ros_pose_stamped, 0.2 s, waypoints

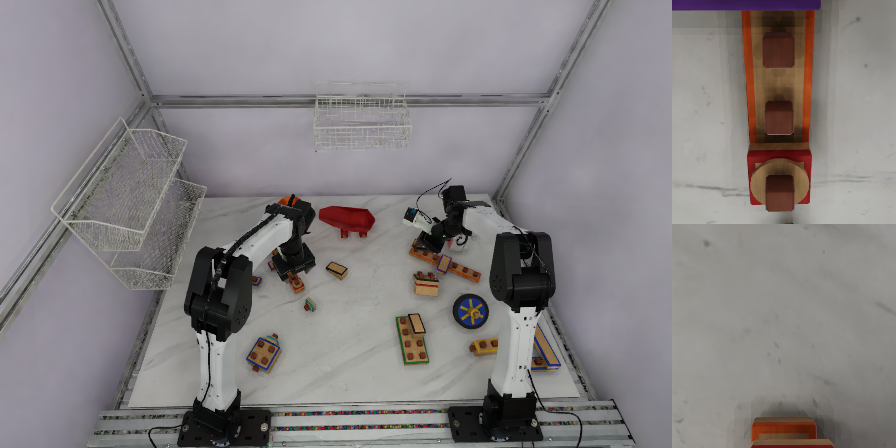R 491 -216 50, 26 42 -87, 87 -50 1, 31. L 363 164 76, 0 0 -100, 50 -87 0, 55. Camera -127 62 878, 65 -1 -76, -2 -100 0
right_pose: {position: {x: 0.4906, y: -0.2155, z: 0.0502}, orientation: {x: -0.836, y: -0.486, z: -0.224, w: 0.122}}
right_gripper: {position: 0.0307}
left_pose: {position: {x: 0.3631, y: 0.1644, z: 0.0765}, orientation: {x: -0.967, y: -0.256, z: 0.000, w: 0.001}}
left_gripper: {position: 0.0553}

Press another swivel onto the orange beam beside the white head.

right_pose: {position: {x: 0.4877, y: -0.2144, z: 0.0439}, orientation: {x: -0.836, y: -0.485, z: -0.220, w: 0.130}}
right_gripper: {position: 0.0000}
left_pose: {position: {x: 0.3630, y: 0.1646, z: 0.0767}, orientation: {x: -0.967, y: -0.256, z: 0.000, w: 0.001}}
